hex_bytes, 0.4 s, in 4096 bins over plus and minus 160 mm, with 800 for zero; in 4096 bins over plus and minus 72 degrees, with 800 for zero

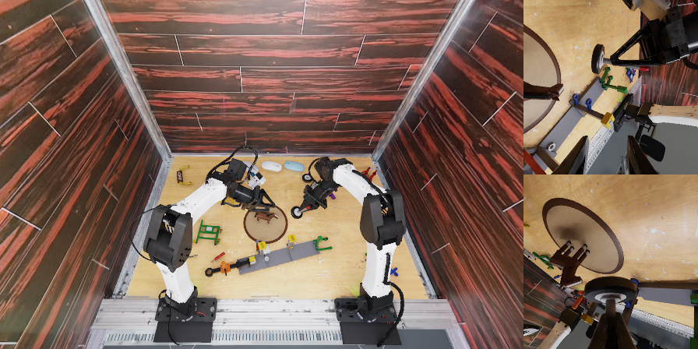R 166 790 449, -57 79 -23, 79 45 -42, 10. L 27 727 424, 84 53 -13, 52 -85 -11, 33. Camera 911, 0 78 62, 100 0 0

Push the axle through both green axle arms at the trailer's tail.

6566F88BF828772882FFF8047FC80D7FD7FD7FDA3C
